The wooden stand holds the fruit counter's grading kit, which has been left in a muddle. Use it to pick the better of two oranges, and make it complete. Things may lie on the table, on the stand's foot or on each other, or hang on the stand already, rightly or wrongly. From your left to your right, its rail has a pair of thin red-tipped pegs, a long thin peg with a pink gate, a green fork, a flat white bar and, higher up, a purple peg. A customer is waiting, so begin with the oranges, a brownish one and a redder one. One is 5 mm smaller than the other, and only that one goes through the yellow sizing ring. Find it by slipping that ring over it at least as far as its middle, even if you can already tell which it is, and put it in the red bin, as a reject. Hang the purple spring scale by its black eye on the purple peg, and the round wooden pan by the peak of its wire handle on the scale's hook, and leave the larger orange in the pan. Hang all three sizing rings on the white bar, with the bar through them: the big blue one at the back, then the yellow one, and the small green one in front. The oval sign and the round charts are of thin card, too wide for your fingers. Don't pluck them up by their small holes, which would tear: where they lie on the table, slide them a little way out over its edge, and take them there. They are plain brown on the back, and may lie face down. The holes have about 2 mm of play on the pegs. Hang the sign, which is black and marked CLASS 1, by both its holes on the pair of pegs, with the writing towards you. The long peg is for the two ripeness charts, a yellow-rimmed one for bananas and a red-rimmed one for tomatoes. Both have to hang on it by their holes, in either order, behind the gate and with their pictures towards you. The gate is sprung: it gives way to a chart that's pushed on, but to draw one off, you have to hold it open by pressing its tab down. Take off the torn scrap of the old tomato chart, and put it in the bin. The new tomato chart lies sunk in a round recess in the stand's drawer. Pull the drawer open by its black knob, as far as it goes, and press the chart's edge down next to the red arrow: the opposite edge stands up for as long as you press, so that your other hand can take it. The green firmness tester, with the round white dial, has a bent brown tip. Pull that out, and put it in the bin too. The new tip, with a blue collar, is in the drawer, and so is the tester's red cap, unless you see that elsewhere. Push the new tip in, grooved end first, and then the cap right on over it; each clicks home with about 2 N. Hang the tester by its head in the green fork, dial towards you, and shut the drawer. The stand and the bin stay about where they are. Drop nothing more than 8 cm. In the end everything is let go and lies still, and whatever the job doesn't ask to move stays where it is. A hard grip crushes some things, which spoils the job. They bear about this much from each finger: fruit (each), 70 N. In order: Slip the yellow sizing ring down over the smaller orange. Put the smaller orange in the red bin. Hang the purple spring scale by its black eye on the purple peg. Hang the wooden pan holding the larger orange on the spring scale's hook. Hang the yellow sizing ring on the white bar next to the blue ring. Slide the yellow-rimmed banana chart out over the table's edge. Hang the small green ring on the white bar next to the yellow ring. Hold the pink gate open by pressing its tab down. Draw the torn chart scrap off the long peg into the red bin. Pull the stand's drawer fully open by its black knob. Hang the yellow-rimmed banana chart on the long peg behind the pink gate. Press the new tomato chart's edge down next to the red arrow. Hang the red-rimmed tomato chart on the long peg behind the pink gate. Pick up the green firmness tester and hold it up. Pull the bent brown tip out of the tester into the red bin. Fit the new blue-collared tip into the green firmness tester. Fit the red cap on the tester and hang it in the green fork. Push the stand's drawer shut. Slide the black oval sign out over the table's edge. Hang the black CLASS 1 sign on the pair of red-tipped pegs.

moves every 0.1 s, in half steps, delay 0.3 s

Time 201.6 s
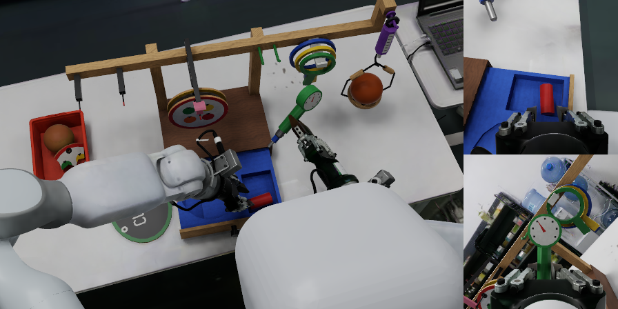C564 R532766404454508588554582521022e643720311 L512812374547587516533499406033e415694321

L504514507
L507516504
L505516504
L505514504
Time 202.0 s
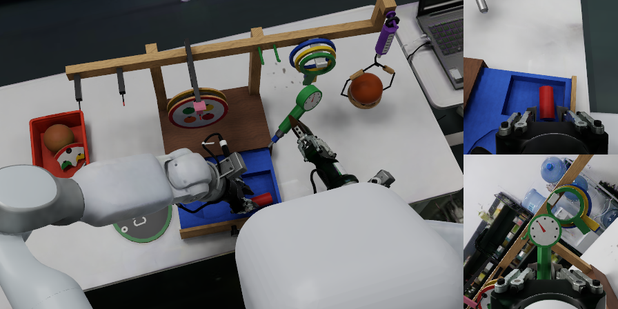C564 R532766404454508588554582521022e643720311 L515816375547587516534499406033e418696324

L505514504
L503510503
L501506502499498502467
L499502502500498500468
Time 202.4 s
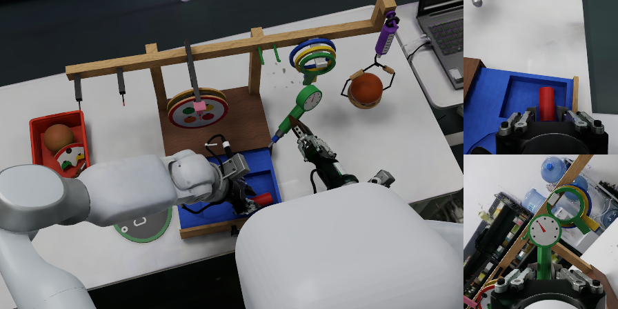C564 R532766404454508588554582521022e643720311 L517819375547587516534499406033e420697325

L500502500502500501476
L498502499502500501476
L498502499500500500476
hold
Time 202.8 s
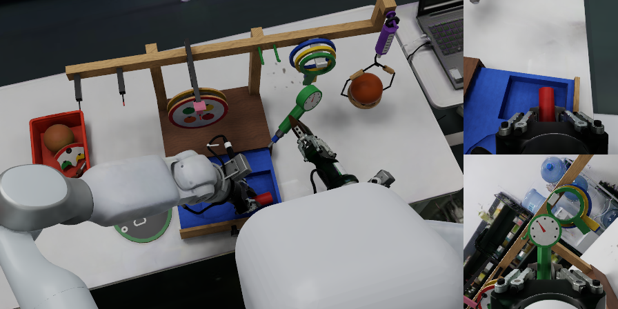C564 R532766404454508588554582521022e643720311 L517820376547587517534499406025e421698325

hold
hold
hold
L498492499
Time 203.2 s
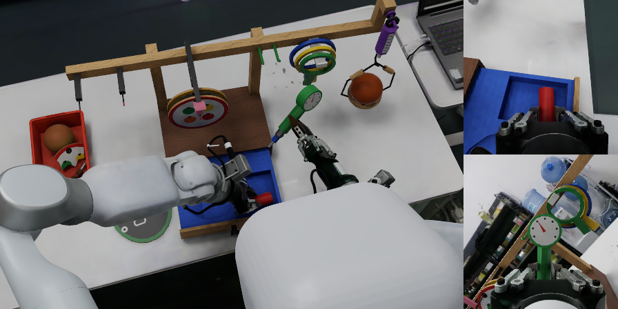C564 R532766404454508588554582521022e643720311 L517820376547587517534499406025e421698325

L500484500
L499466502501500498490
L500450508502498494490
L498440514504492486490
L498438514506490479490
L494442513508486471490
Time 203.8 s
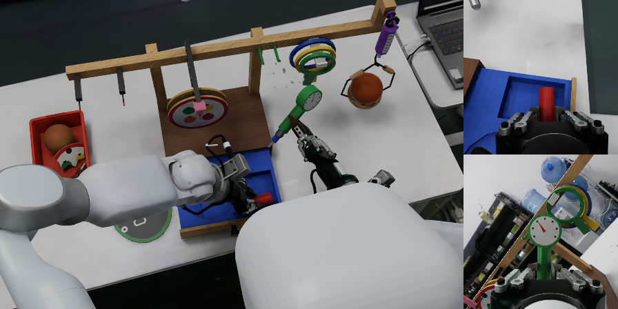C564 R532766404454508588554582521022e643720311 L517817375548586516535499406025e418697324

L492444512507482467490
L491448510505482466490
L493450511505482466490
L493448511508482465490e452538441
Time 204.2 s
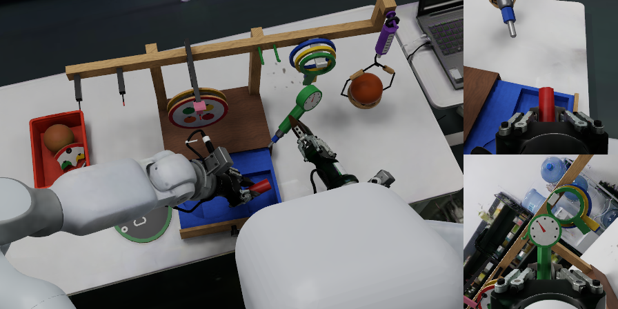C564 R532766404454508588554582521022e643720311 L515805378560576525542496409025e409696317

L492450508508484465490e456542440
L495452511505484468490
L498450514504486472490
L508456517503490480490
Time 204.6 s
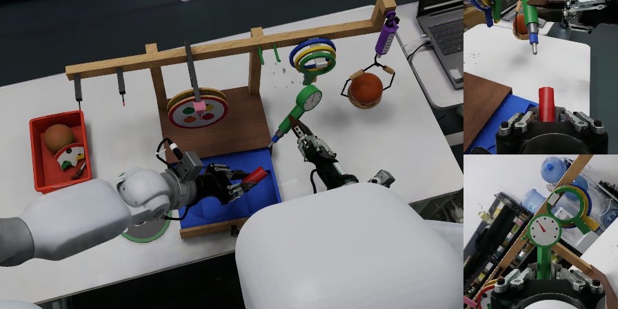C564 R532766404454508588554582521022e643720311 L514796380571561535551490415025e400701307

L512466518503494488490
L517474515504498493490
L513482512
L509490507
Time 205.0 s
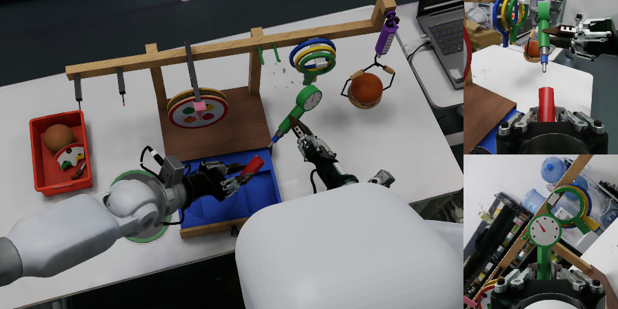C564 R532766404454508588554582521022e643720311 L513787383577545544557481420025e395706300

L505492505
L503494503
L503494503
L503494503
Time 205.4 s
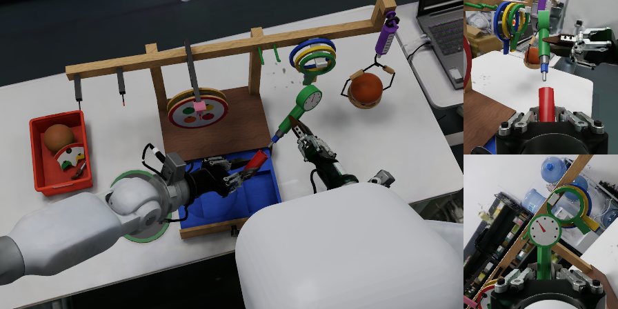C564 R532766404454508588554582521022e643720311 L515785384578543545557481420025e395706300

L503494503
L503494503
L501496502
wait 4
L501500502
L501498504
L503498505
L504496507
L504496507
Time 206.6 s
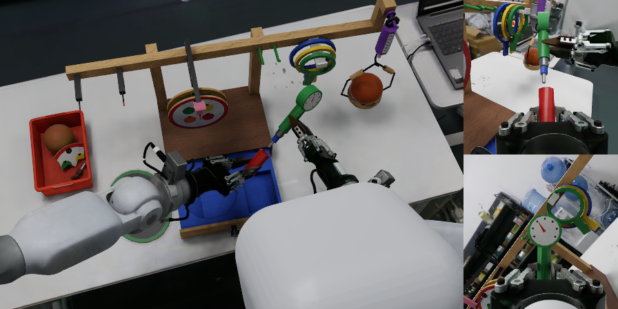C564 R532766404454508588554582521022e643720311 L515784385578542545557481420025e396706300

L504496507
L505496505
L505496504
L505494505
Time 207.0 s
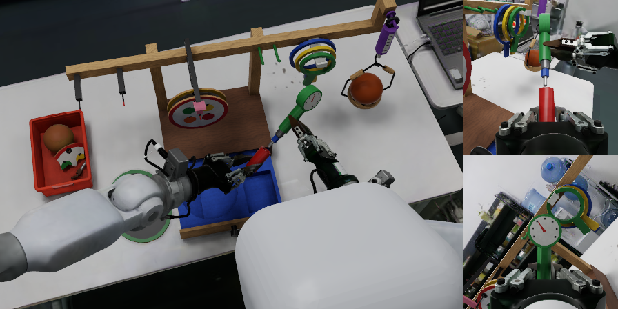C564 R532766404454508588554582521022e643720311 L516784386578542545557481420025e396706301

L505494505
L506494508
L508494508
L508492508
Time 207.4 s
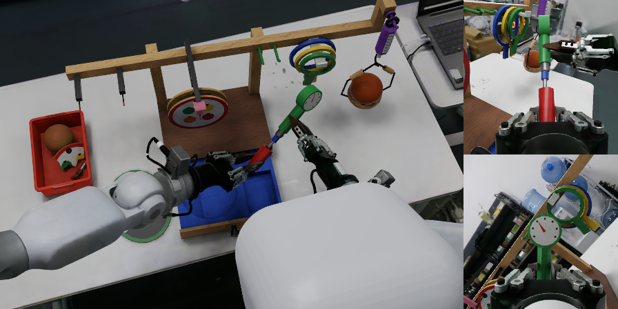C564 R532766404454508588554582521022e643720311 L517783387578543545557481420025e397706302

L505494505
L504494507
L506494508
L508492508
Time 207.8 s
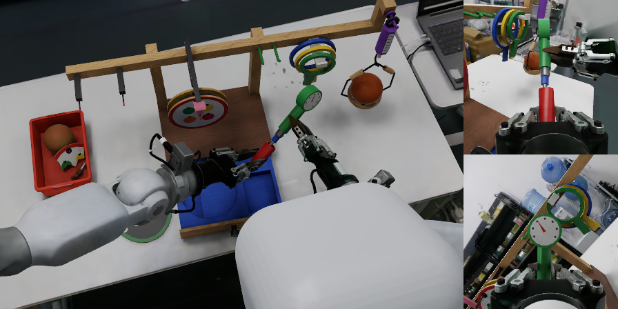C564 R532766404454508588554582521022e643720311 L518782388578542545557481420025e398706303

L508492508
L508492510
L508492510
L508494508
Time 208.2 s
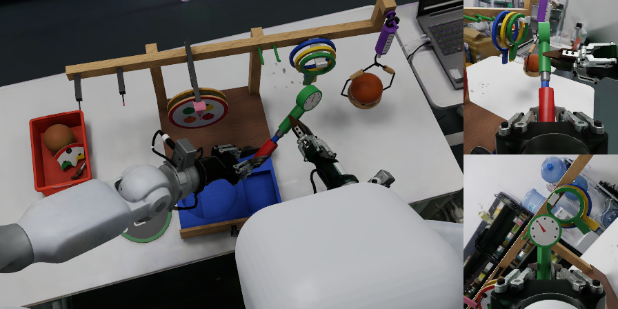C564 R532766404454508588554582521022e643720311 L520780389578542545557481420025e398706304

L508494508
L506492508
L508492510
L508492510
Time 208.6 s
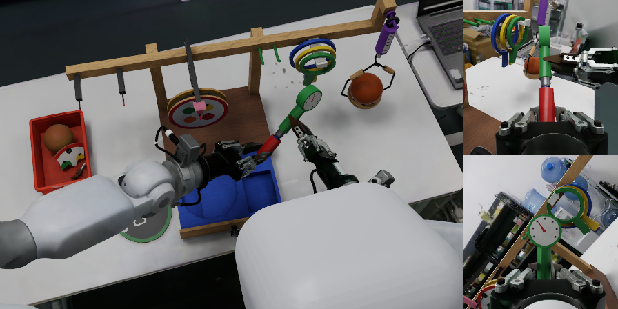C564 R532766404454508588554582521022e643720311 L521779391578542545557481420025e399705306

L507494506
L505494505
L506494508
L508492508e503508503
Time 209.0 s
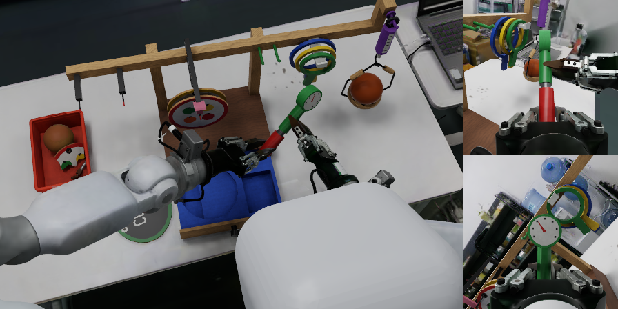C564 R532766404454508588554582521022e643720311 L523778392578543545557481420025e401705307

L506492508e502508501
L505496505
L505498505
L505496505
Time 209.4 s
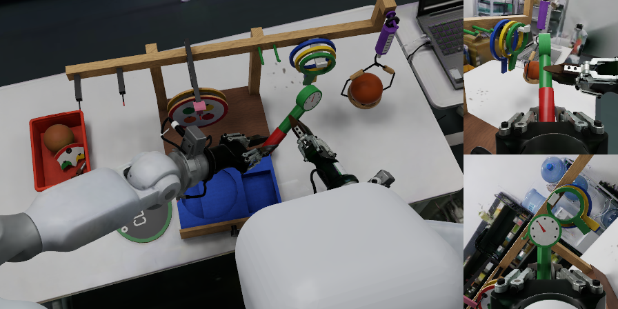C564 R532766404454508588554582521022e643720311 L524776394578543545557481420025e401705308

L503496503
R497500497 L503496503
R497500497 L503496503
R497500497 L503496503
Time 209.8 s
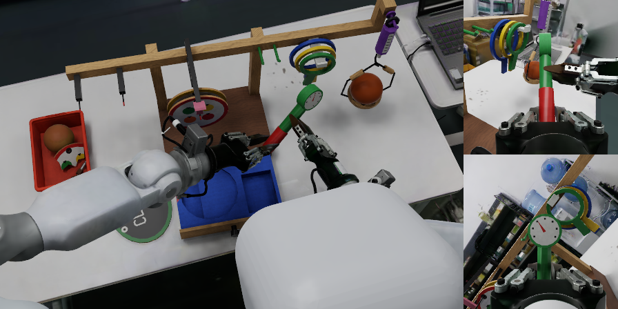C564 R532766404454508589554582521022e643720311 L525776394578543545557481420025e401706308

R497500497 L503496503
R497500497 L501496502
R497500497 L501496502
R497500497 L501496502
R497500497 L501496502
R497500497 L501496502501498498517
R497500497 L501496502501498498517
R497500497 L502496501500500500514
R503498503 L501504496498500501505
R503498503 L501504496
R503500503
R503500503
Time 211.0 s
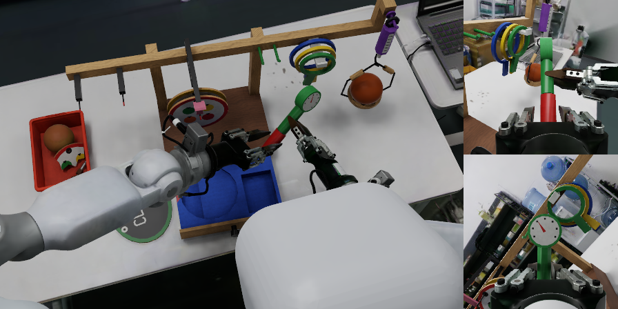C564 R531766403454508588554582521022e643720311 L525775395578542546557481420040e402706308

L493498496
L485496494
L471486484
Re502514486 L464478473501498502500
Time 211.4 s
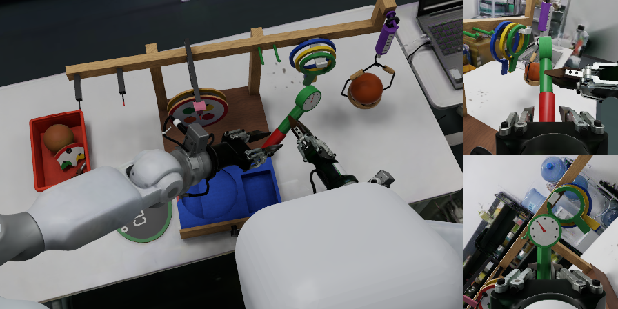C564 R532766404454508588554582521022e643720310 L525775394578543546557480420041e401706308

Re501518482 L463472461503492503500
L468472450503486503500
L477490440503484503494
L485506440503482505494e473520453
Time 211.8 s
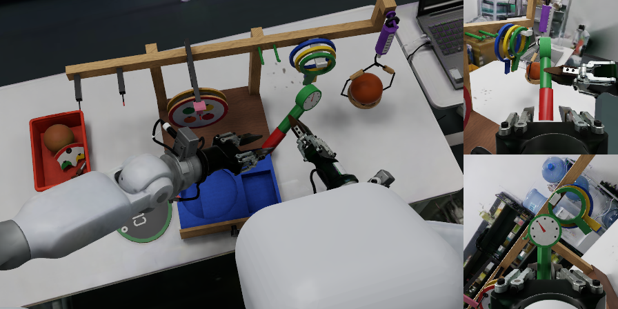C564 R532766404454508588554582521022e643721309 L519772391577543548559482422041e397703303

R507498491 L491528442501482502490e483534464
R511498482e508508469 L494540445502484501493
R519494470502502499490e514498462 L492550446501484502489
R525492461 L491552448499484504492
